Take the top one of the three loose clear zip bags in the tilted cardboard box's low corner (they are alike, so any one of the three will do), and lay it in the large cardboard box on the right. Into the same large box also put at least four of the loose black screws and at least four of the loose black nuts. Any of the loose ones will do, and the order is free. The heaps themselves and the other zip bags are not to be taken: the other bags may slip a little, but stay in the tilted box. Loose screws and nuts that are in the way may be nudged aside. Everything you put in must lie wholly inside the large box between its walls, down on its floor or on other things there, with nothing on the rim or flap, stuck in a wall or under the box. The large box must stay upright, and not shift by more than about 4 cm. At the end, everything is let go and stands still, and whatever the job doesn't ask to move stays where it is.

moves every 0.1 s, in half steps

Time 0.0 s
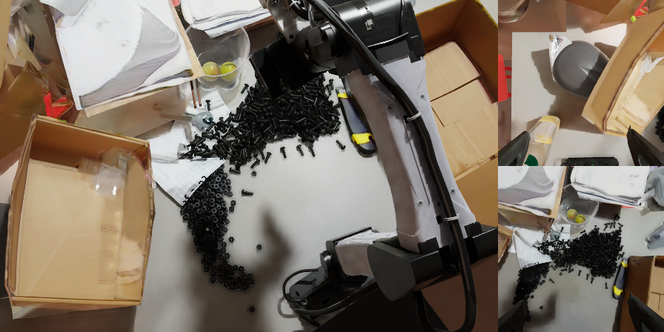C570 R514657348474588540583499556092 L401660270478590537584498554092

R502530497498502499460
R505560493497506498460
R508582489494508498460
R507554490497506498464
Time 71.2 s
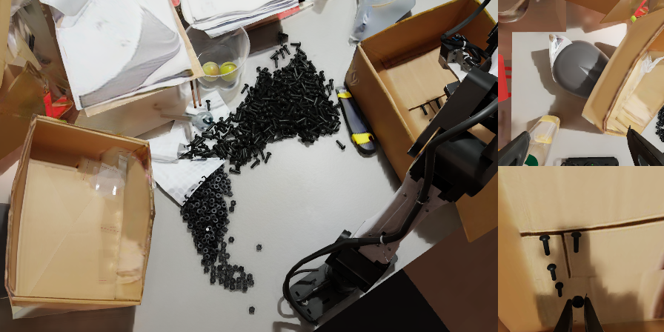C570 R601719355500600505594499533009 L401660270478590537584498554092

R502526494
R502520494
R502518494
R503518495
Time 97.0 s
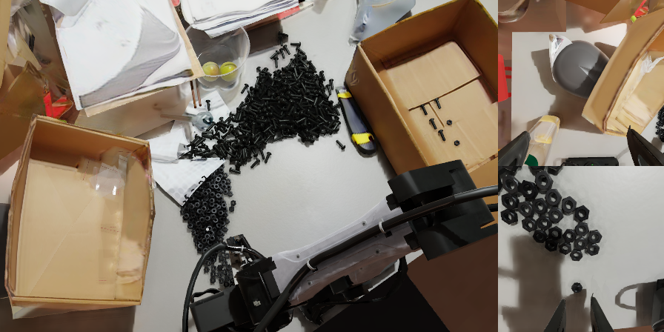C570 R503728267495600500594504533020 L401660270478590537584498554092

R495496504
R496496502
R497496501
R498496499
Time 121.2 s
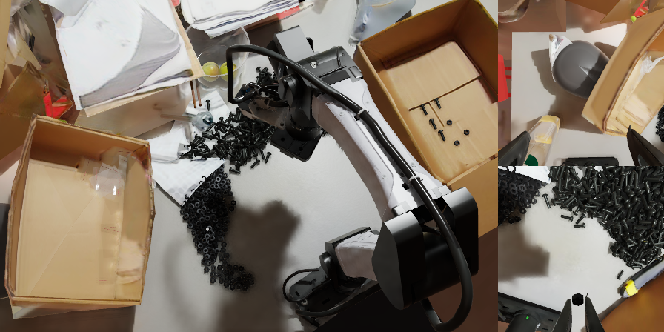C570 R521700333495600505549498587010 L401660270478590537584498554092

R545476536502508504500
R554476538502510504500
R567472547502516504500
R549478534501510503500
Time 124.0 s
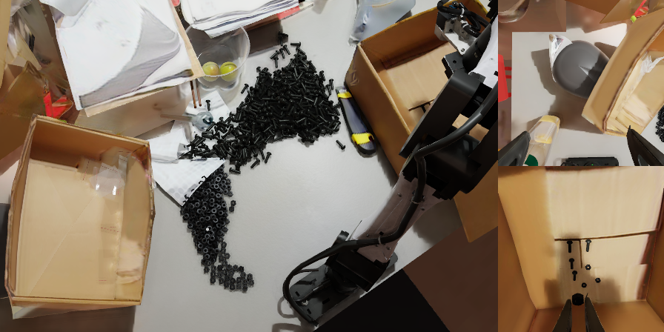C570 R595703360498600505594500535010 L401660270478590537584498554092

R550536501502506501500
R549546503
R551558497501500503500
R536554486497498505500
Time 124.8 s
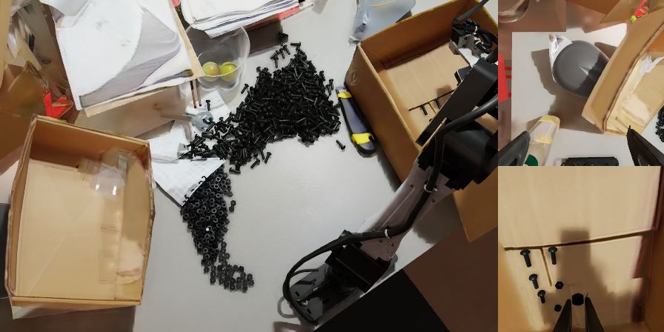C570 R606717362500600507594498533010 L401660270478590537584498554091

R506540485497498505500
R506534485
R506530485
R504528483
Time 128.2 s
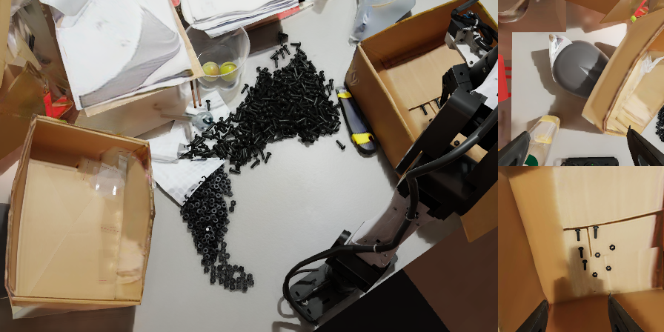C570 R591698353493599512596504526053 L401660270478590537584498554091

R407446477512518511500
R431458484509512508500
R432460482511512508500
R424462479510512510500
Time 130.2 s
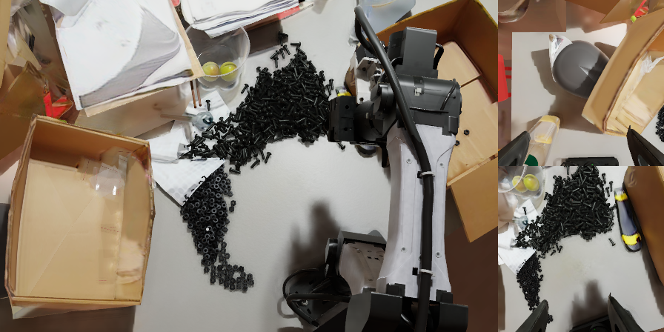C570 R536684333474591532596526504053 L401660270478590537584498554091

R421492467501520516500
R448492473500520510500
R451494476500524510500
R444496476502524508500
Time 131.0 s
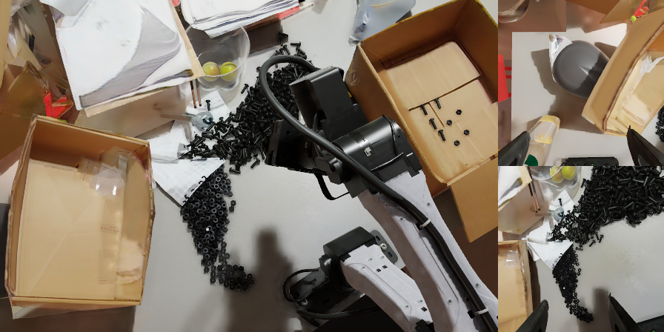C570 R512684323465587536592538498053 L401660270478590537584498554091

R439500475506530509500
R466498486505530506500
R467498492507534507500
R454502492510532507500
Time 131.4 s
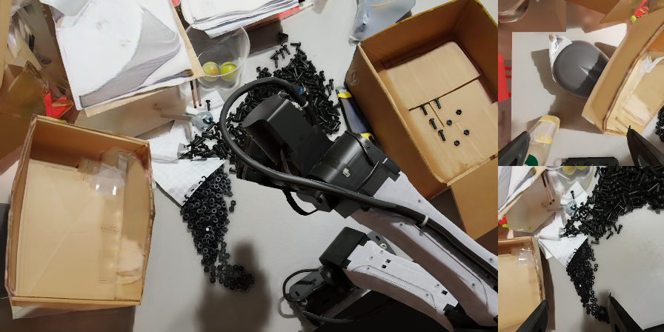C570 R501685318463585538590542493053 L401660270478590537584498554091

R438504484511530508500
R462502495510530507500
R464500499511532508500
R452498496514530512500
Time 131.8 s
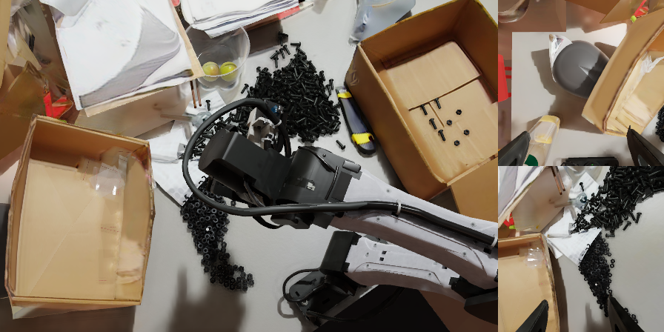C570 R491687315464583542588545487053 L401660270478590537584498554091

R436502487514528512500
R459500496513526509500
R457496499514526512500
R446492497516524516500
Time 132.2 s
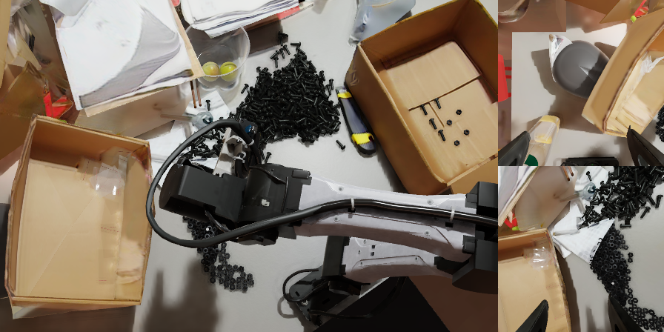C570 R481691311466582546586547481053 L401660270478590537584498554091

R431496491516524516500
R451488497514522515500
R445480498515522517500
R432476496516520523500
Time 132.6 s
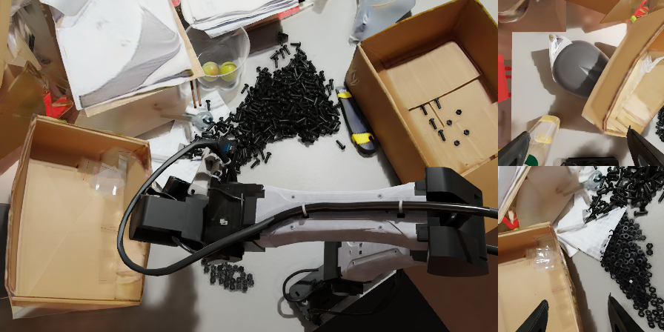C570 R471696308468580551584549476053 L401660270478590537584498554091

R415486492516520523500
R442484496515518517500
R442484499513516516500
R430484500513512516500
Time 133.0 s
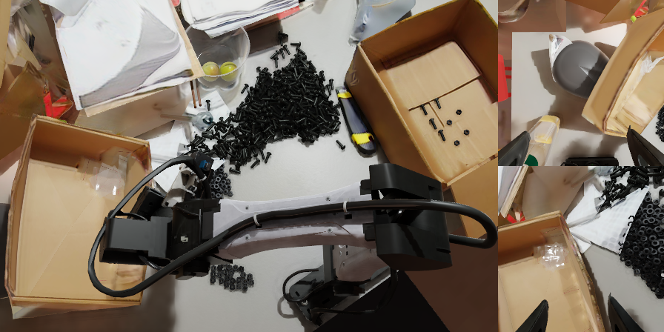C570 R461700307468577555580553472053 L401660270478590537584498554091

R415494497513510516500
R439490497511508512500
R443494502510506510500
R432496506509504511500
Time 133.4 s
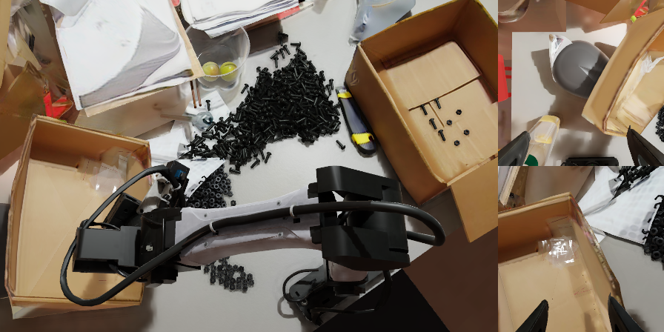C570 R451704306467576557578556471053 L401660270478590537584498554091

R424506508510504510500
R444502507510502507500
R455498515510502507500
R460492519509502508500
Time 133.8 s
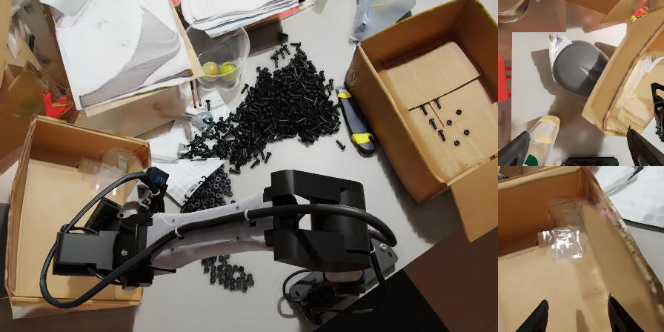C570 R443710306466575557577557471053 L401660270478590537584498554091

R464494524510502507500
R470496525509502504500
R472492522509502504500
R475486519509500504500
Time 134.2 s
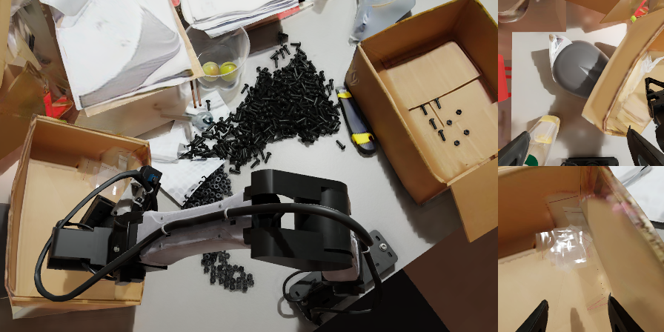C570 R440714308467575558577557471053 L401660270478590537584498554091

R474484516508500506500
R476484517507500505500
R476484517507502505500
R477486516507500505500
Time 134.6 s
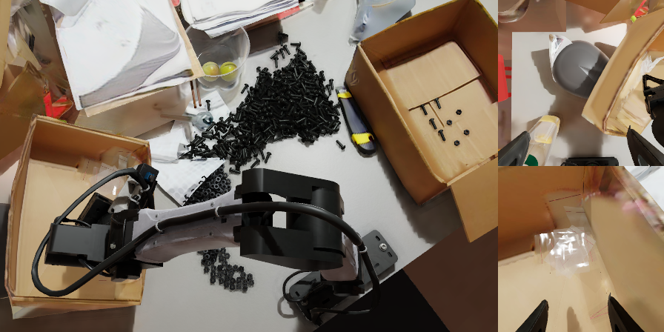C570 R438716310467574558577557471053 L401660270478590537584498554091

R478482511507500505500
R482478509507500505500
R484476509507500505500
R487474508507502505500
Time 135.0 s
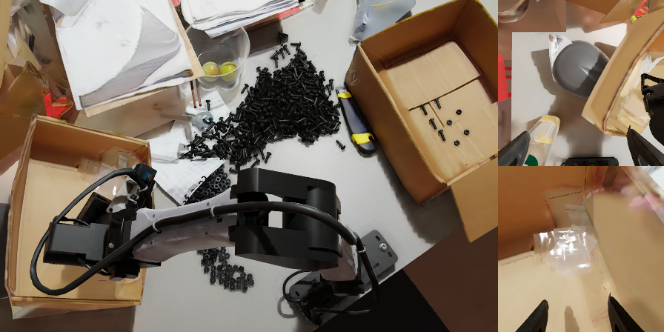C570 R437717310467575558577557471053 L401660270478590537584498554091

R487474508507502505500
R484474509508502506500
R492478509507502505500
R497486508506502502500
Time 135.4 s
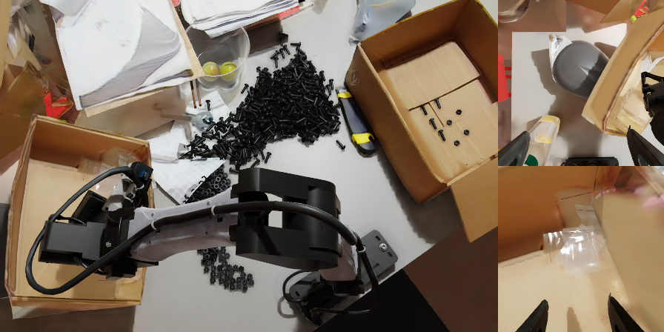C570 R435714311465573559576559472053 L401660270478590537584498554091

R499490504
R499492504
R500496500
hold
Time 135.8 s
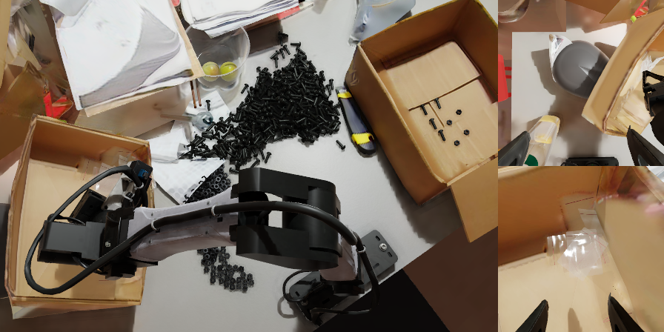C570 R435714312465572560576559472053 L401660270478590537584498554091

hold
hold
R502510504
R503520509
R506522509501498498500
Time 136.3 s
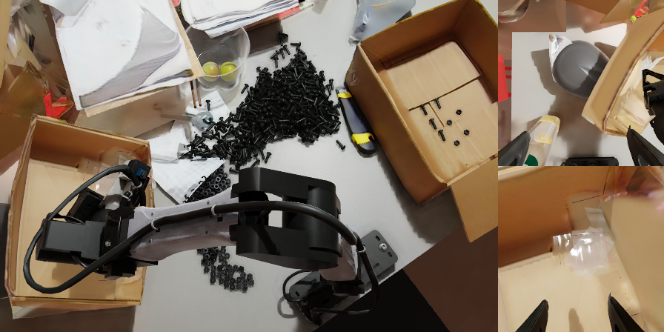C570 R434713312463570561574562473053 L401660270478590537584498554091

R513534509500498493500
R511540508498498492500
R509544508498498492500
R511542505498498492500
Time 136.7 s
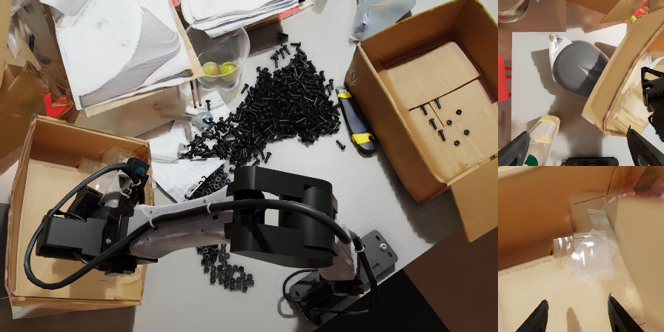C570 R433714314462570561573563474053 L401660270478590537584498554091

R514542505497498491500
R513540506496500492500
R514538505497500493500
R510536502497498493500
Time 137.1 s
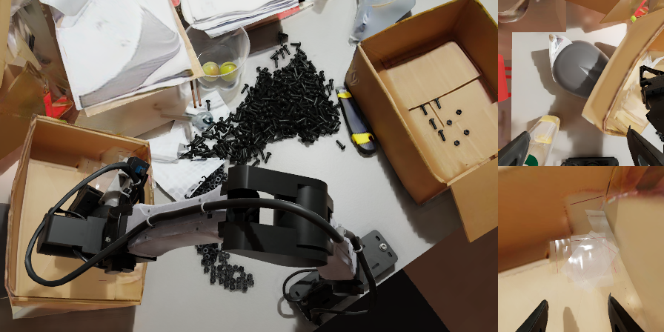C570 R432716315463569562574563474053 L401660270478590537584498554091

R512534501496498492500
R514534500496498492500
R513530499496498492500
R513528499496498492500
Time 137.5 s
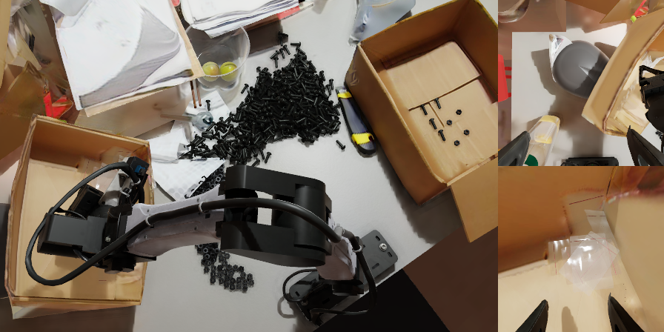C570 R432717315463570562574562474053 L401660270478590537584498554091

R513528499496498495500
R511528498496498495500
R512524496496500495500
R507516497
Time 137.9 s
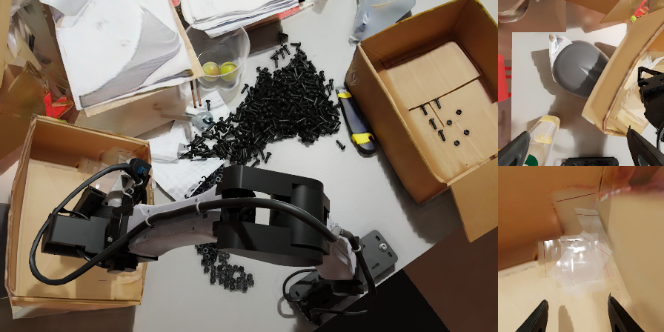C570 R433720315464571561575560474053 L401660270478590537584498554091

R504508498
R504504501
R503502499
hold
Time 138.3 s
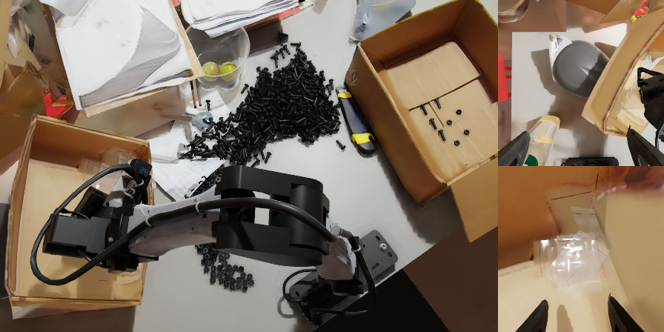C570 R434720315464572560576560474053 L401660270478590537584498554091

hold
hold
R502500504
R504502508
R505502513
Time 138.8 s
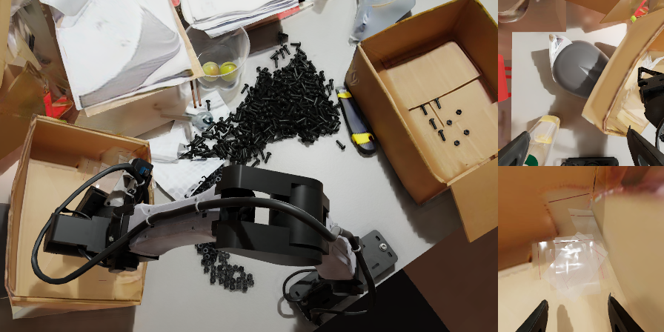C570 R434721315465572560576559473053 L401660270478590537584498554091

R503502514
R498498513
R496498509
R495498507
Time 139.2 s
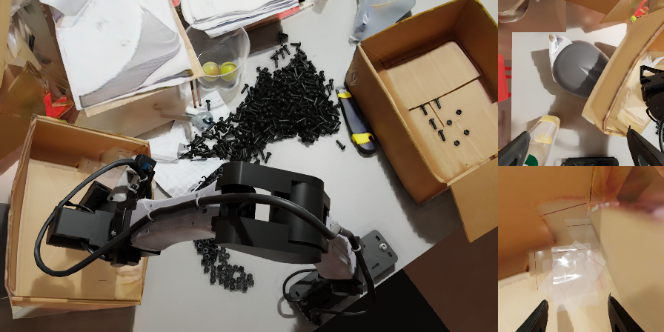C570 R435721318466572560575560472053 L401660270478590537584498554091

R496498502
R496498502
R496496499
R494496501
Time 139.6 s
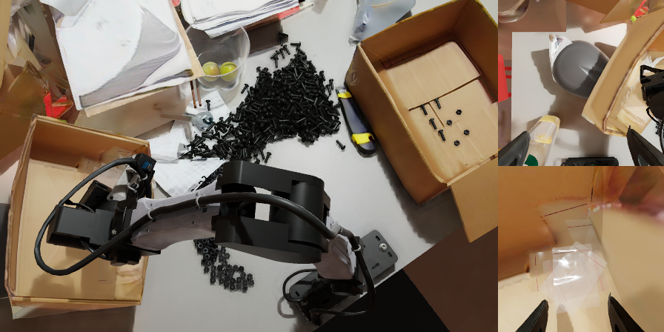C570 R435721318465572560575560472053 L401660270478590537584498554091

R497496501
hold
hold
hold
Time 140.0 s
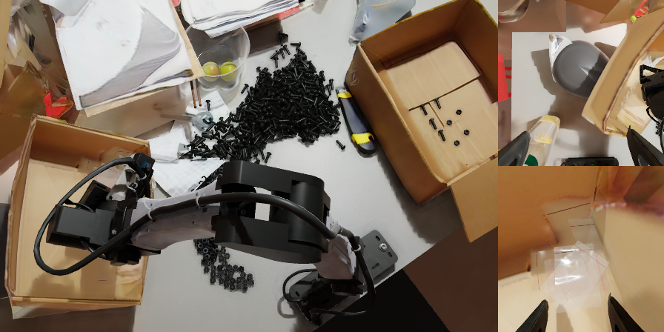C570 R435721318465572560576560473053 L401660270478590537584498554091

R499500502500500500495
R499500502500500500495
R499500502500500500494
R498500499500500500494
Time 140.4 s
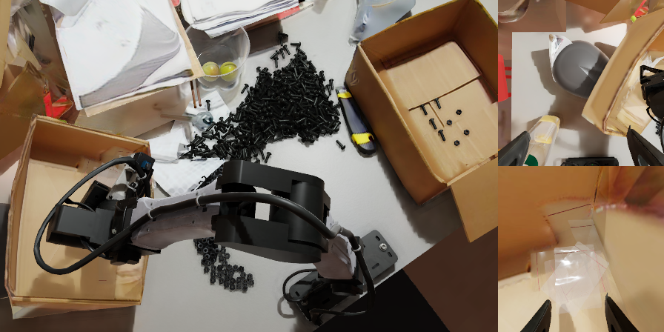C570 R435721318465572560576559473046 L401660270478590537584498554091

R498500499500500500494
R498500499500500500494
R497500501500500500494
R498500499500500500494
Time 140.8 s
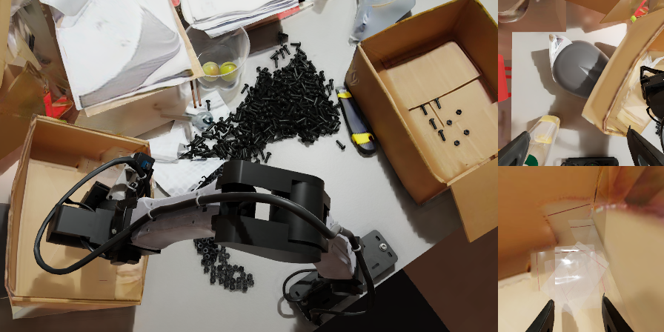C570 R435721318465572560576559473041 L401660270478590537584498554091

R498500499500500500495
R497492501501500503495
R496484499501500506507
R493470500502500508500
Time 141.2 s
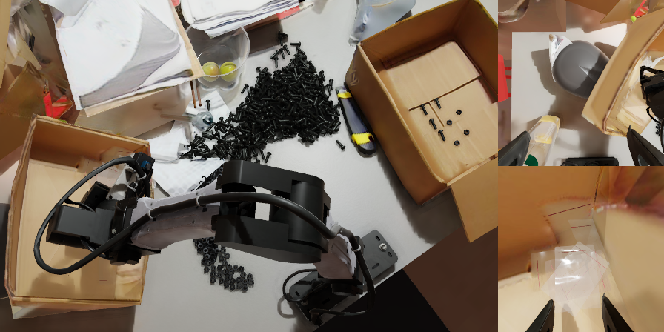C570 R435721318465572560576560473041 L401660270478590537584498554091

R493456500501500513500
R490434500502500518500
R490412500501500523500
R490390500502500528500
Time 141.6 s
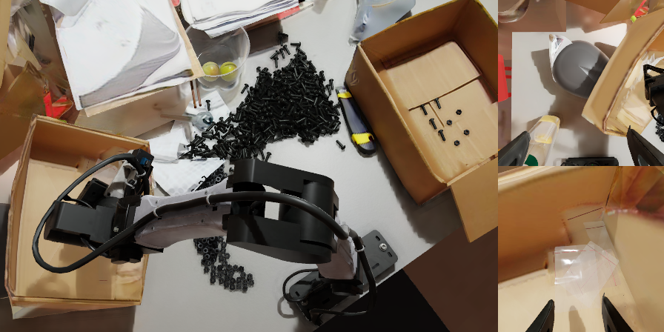C570 R434715318461569561572564474041 L401660270478590537584498554091

R492380502503500531500
R525374510505494518500
R555372519508486503500
R573392524509484494500
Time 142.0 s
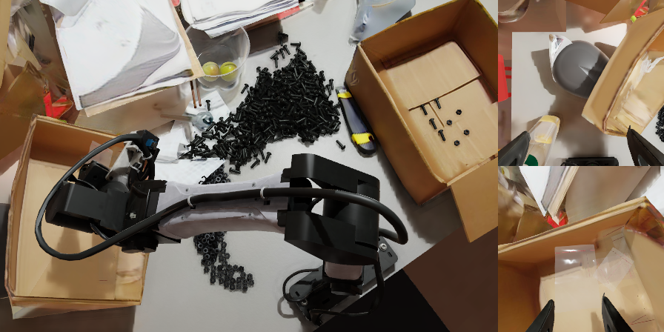C570 R438696320454565561568570477041 L401660270478590537584498554091

R577422522508482491500
R578452518507480486500
R558474511506482487500
R558470511505482489500
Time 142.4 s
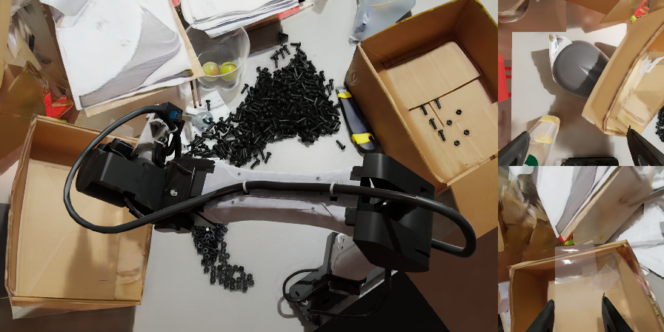C570 R449688325453565560572567484041 L401660270478590537584498554091

R568470511506482487500
R579466516506482487500
R559468509506484492500
R559474509505482489500
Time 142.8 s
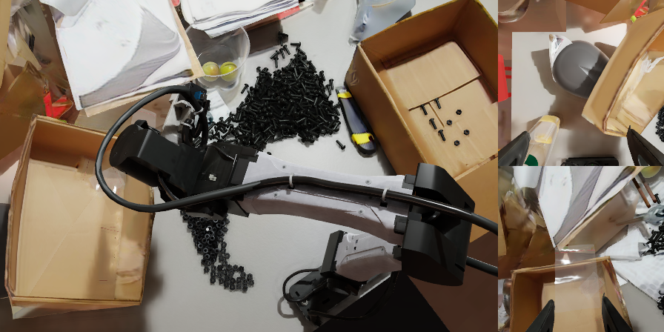C570 R460683328453565560576564490041 L401660270478590537584498554091

R566480510505482486500
R580476514506480487500
R558476508506482492500
R557478506506480492500
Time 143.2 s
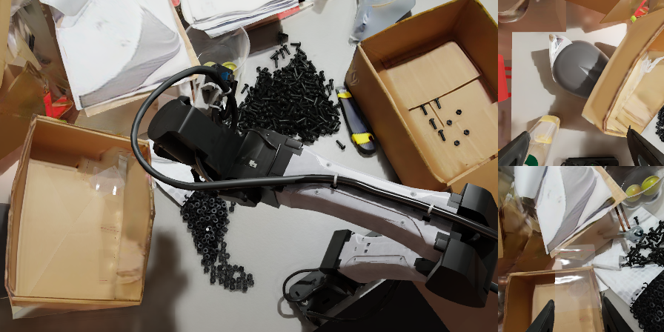C570 R471679332454566559580560496041 L401660270478590537584498554091

R563484507504480488500
R577480512505480486500
R555482504506480492500
R552482502506478492500
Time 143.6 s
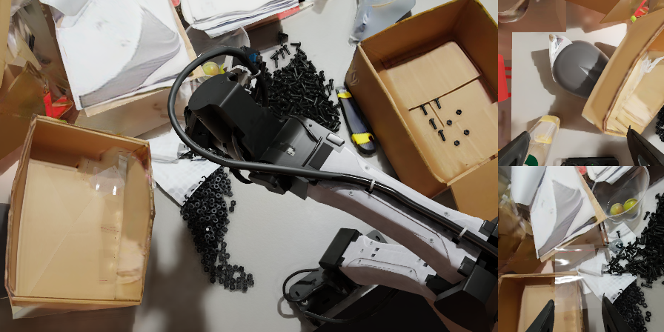C570 R483676336455567558584555502041 L401660270478590537584498554091

R561486503504476488500
R572484509506476487500
R548480501507476493500
R543476501507474493500
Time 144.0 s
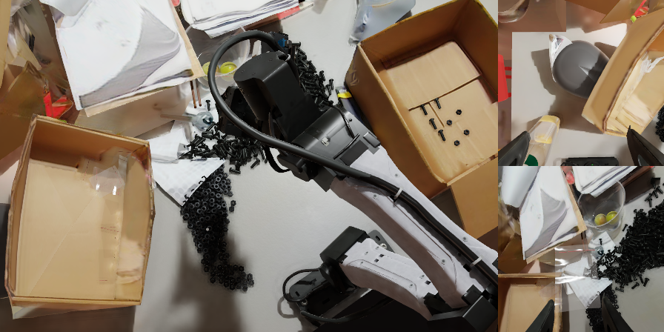C570 R495675340457570557587548506041 L401660270478590537584498554091

R554476503506474492500
R565466511510474492500
R540460506513474499500
R537460503514470497500
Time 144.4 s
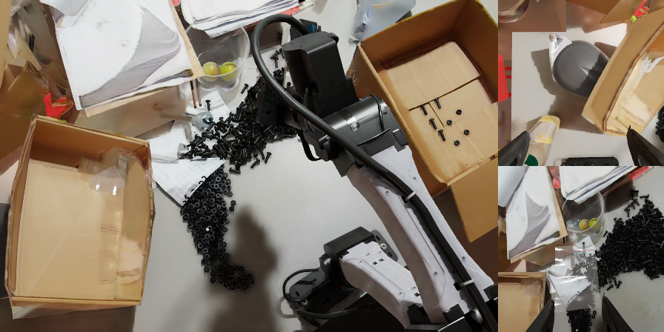C570 R507674343459573555590543511041 L401660270478590537584498554091

R545464505511470495500
R560464512515470493500
R536466508515470496500
R534470507515468496500
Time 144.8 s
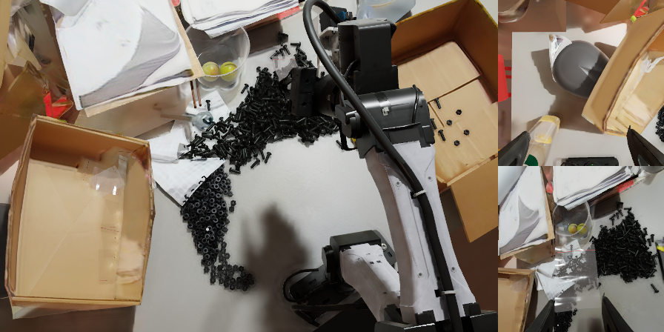C570 R519672346459573554591538518041 L401660270478590537584498554091

R544472511513470495500
R558470518515470493500
R535470512516472494500
R534472514519470494500
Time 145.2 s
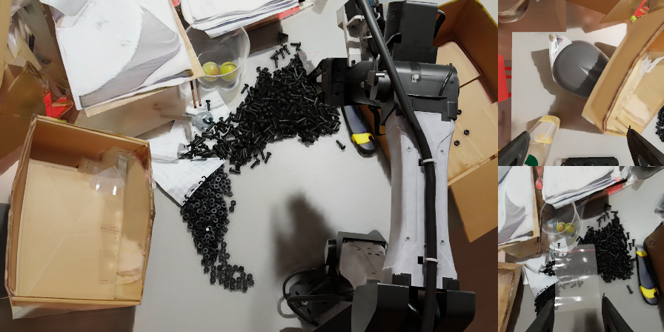C570 R530672349459575551591533524041 L401660270478590537584498554091

R544474514520472492500
R561474521521472490500
R540478516517474493500
R539480517521472490500
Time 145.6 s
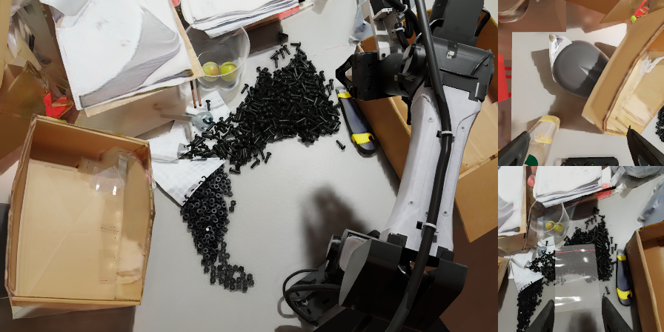C570 R541672353459576551591528532041 L401660270478590537584498554091

R548482519521474490500
R562488523521474488500
R542488520517478490500
R541492519517476490500
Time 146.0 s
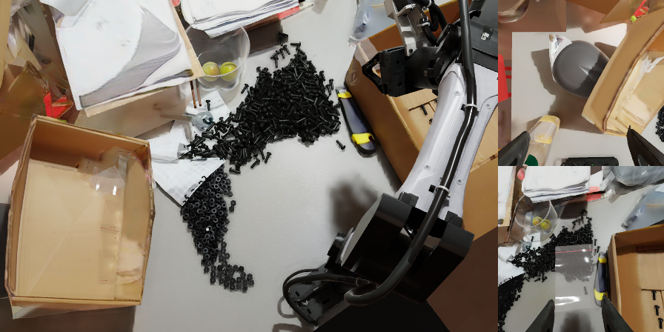C570 R552674356460576551589520540041 L401660270478590537584498554091

R548496519517478490500
R562504526517478490500
R542500520515480493500
R538506519515480493500
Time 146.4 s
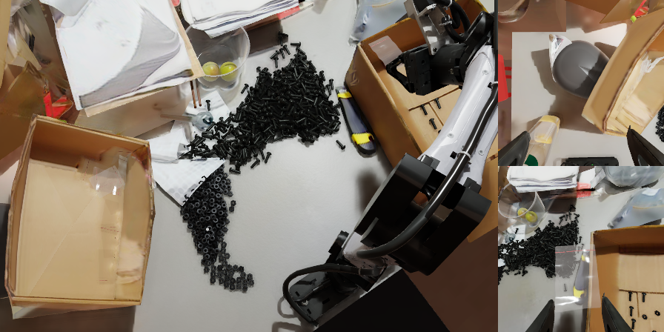C570 R562678359461577550587514547041 L401660270478590537584498554091

R542512520515480493500
R554522523513480492500
R540514520512482494500
R534520521515482493500
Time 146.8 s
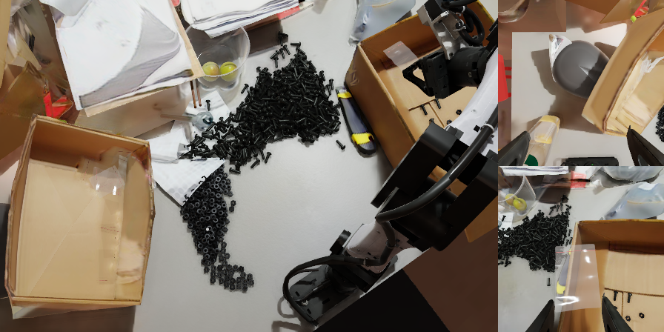C570 R571684361460578548584510553041 L401660270478590537584498554091

R537528523516482491500
R543542525515482493500
R529534518511484495500
R521538515509486497500
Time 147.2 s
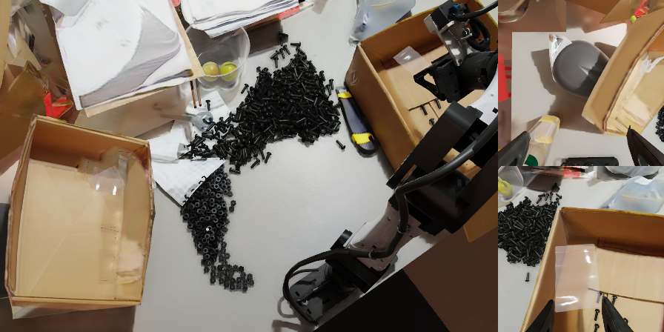C570 R578692364460579548580504560041 L401660270478590537584498554091

R520548514511490498500
R522568510507492500500
R509558501502492504500
R502558501503494507500
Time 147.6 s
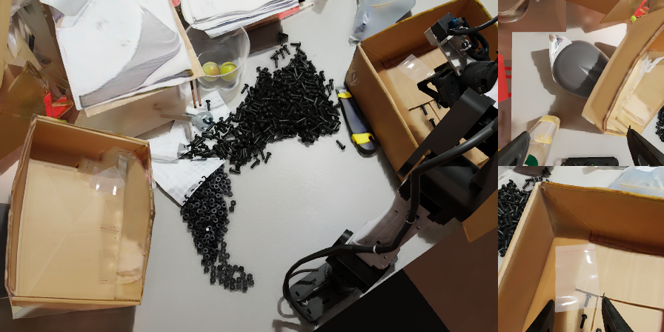C570 R583703366461579548578500563041 L401660270478590537584498554091

R504562505505496503500
R503574502503498507500
R496560499500498510500
R492550497502500508500
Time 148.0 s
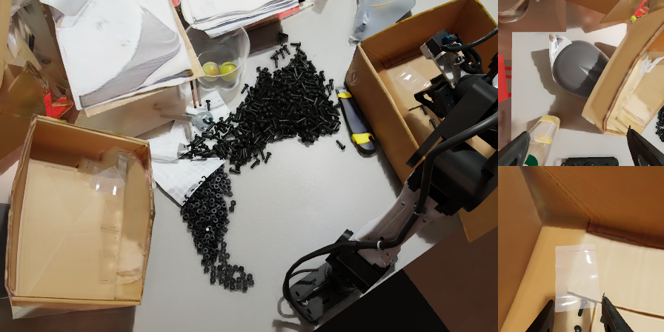C570 R585714367461579548577499564041 L401660270478590537584498554091

R493540500503500507500
R491538499503500507500
R490534498502500508500
R490528498502500508500
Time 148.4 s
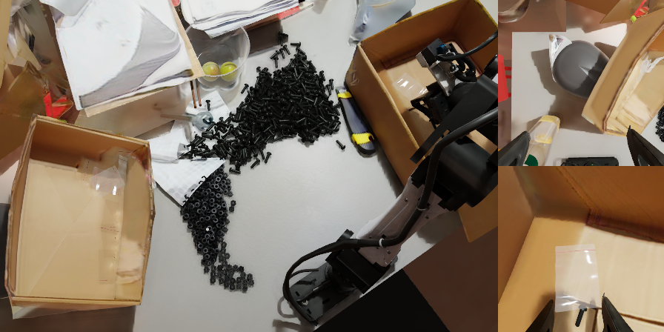C570 R585721367461579548577499564041 L401660270478590537584498554091

R490522500502500508500
R490518500503500507500
R488516499503500507500
R490516498502500508500
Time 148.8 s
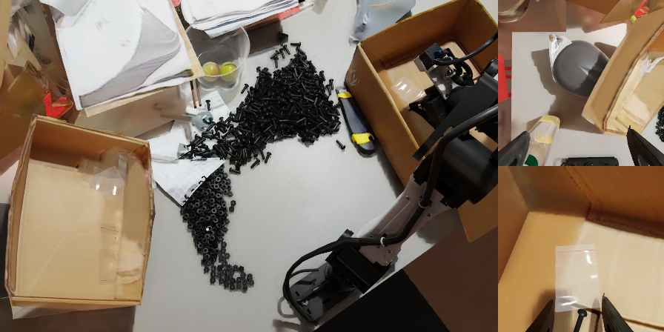C570 R585724367461579548577499564041 L401660270478590537584498554091

R488518499502500508500
R490514500503500507500
R488506499503500507500
R488500499503500507500
